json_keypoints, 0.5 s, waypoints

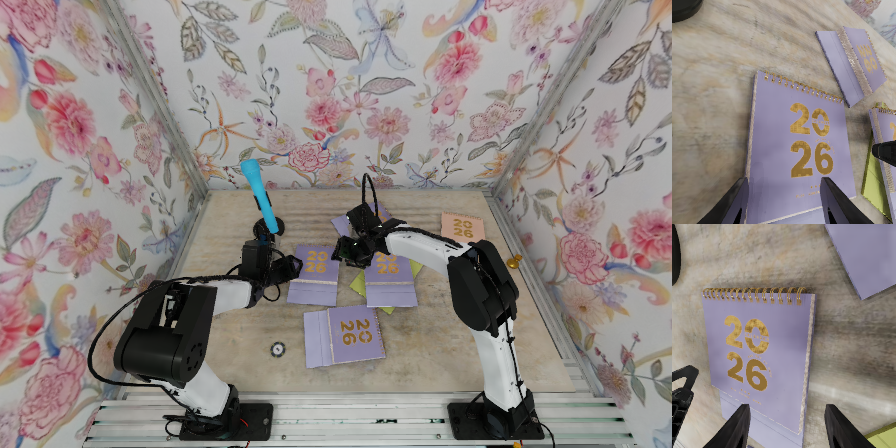R 406 40 56, 20 49 -85, -4 -86 -51, 52. L 388 187 53, 64 -45 -63, -5 -84 54, 50. Camera -61 60 798, 64 0 -77, 0 -100 0
{"right": {"points": [382.6, -18.9, 158.0, 407.8, 71.0, 74.6, 405.1, 9.4, 38.1]}, "left": {"points": [311.4, 240.6, 128.2, 386.1, 158.0, 71.5, 389.5, 216.3, 33.7]}}

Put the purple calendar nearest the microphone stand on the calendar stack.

{"right": {"points": [380.2, -20.0, 161.8, 405.2, 70.8, 79.3, 404.1, 9.9, 42.6]}, "left": {"points": [315.5, 240.1, 134.4, 391.7, 157.2, 80.5, 396.3, 214.4, 42.8]}}
